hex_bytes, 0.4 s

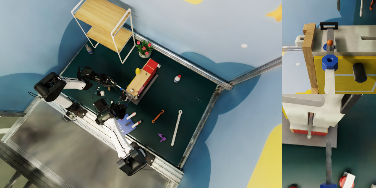R -102 853 95, 43 82 39, 83 -19 -53, 13. L -172 850 249, 94 1 -35, 0 100 1, 10. Camera 1007, 1 98 21, 100 -1 0

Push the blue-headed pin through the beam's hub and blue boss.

8666C77C87C1835811FFF800800800800800800FFF
